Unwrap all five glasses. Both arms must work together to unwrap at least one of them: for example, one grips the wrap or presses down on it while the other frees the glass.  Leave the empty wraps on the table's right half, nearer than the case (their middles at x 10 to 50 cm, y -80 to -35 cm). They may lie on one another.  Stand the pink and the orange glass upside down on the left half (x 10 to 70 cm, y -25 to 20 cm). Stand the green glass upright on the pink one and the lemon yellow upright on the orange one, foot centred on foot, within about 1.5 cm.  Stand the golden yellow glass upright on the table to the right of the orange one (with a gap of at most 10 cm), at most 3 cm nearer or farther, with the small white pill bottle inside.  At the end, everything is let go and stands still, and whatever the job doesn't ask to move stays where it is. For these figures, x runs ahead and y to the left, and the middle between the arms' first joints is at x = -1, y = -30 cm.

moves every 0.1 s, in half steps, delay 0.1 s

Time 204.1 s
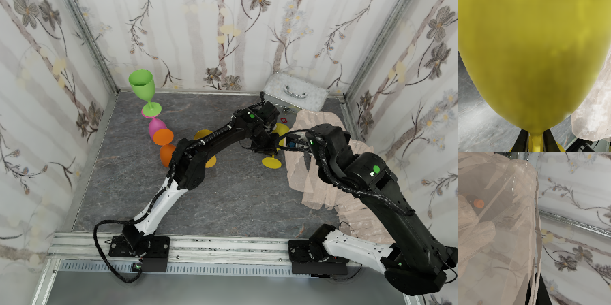C558 R576646357534542584497411545005 L551717382554584493580446475016

L499506502
L500504500
hold
hold
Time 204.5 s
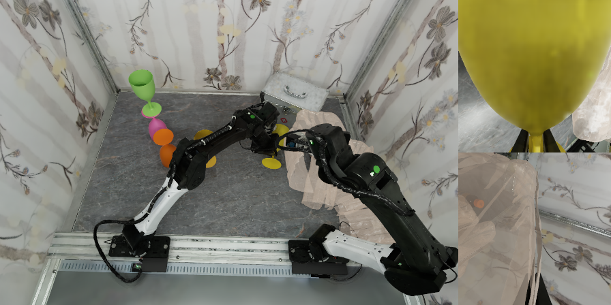C558 R576646357534542584497411545005 L551718382553584493581447475016

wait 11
L492488501504500498490
L484480501508502499490
L466456502518502496490
L454414505530502490490
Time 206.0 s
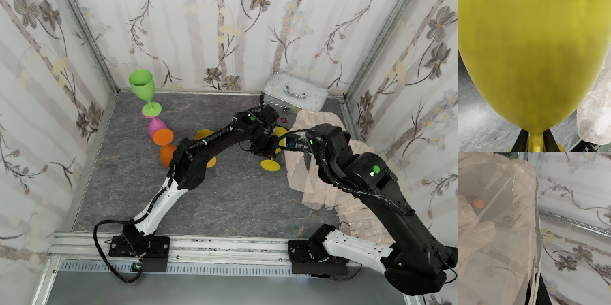C558 R576646357534542584497411545005 L550721382552585492581447475016

L468394513532502484490
L471374525540502477490
L464382531543502477490
L452408521536502485490
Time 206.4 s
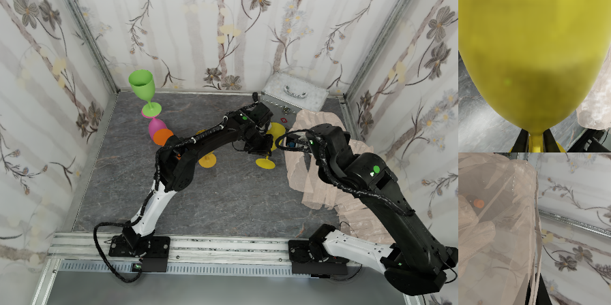C558 R576646357534542584497411545005 L543712380554584499579448469016

R497502500 L449406521538502486490
R493504502 L449398524542502484490
R493504502 L450402520541502486490
R474512511500496500496 L447396517542502484490
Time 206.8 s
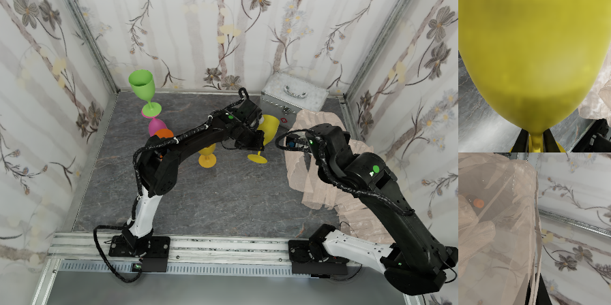C558 R576646357535542584497411545005 L535703381558581510577450461016

R455518516503492500496 L446394519545502484490
R447522520504490501496 L448404516541502486490
R436528525504490501496 L444410515541502486490
R430532530506490502496 L440418513541500486490
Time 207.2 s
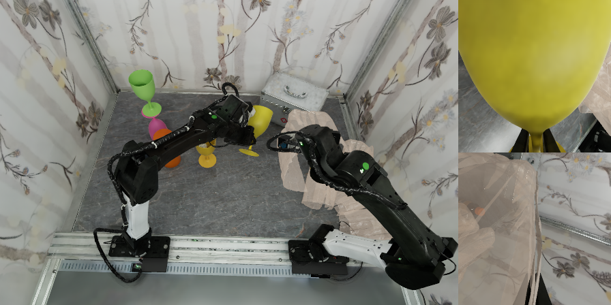C558 R570648359531541586494411545005 L527692381562576521574452453016

R421530531508488503496 L434428508541498486490
R420532532508490503496 L426430504544496485490
R420528532509490504496 L422428504546496485490
R422528534509490504496 L418428503548496483490
